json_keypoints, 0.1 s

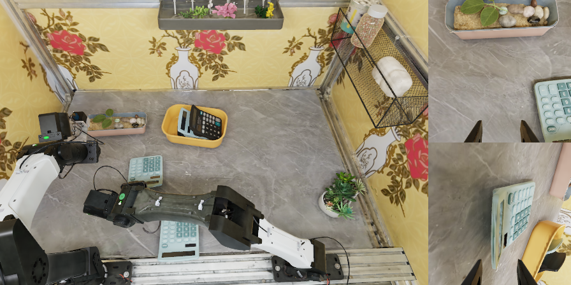R 232 192 80, 69 5 -72, 72 11 69, 35. L 338 343 149, 57 -1 -82, 0 -100 1, 37. Camera -108 -15 829, 57 -4 -82, -4 -100 2
{"right": {"points": [148.7, 185.9, 167.1, 211.9, 188.8, 61.5, 251.1, 194.7, 99.4]}, "left": {"points": [269.6, 343.8, 247.9, 337.5, 314.3, 149.2, 337.7, 371.6, 148.9]}}

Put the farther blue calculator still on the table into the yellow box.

{"right": {"points": [159.3, 188.1, 150.3, 223.5, 192.3, 45.5, 262.0, 196.6, 83.2]}, "left": {"points": [269.8, 343.7, 247.8, 337.5, 313.8, 148.9, 337.7, 372.1, 148.6]}}
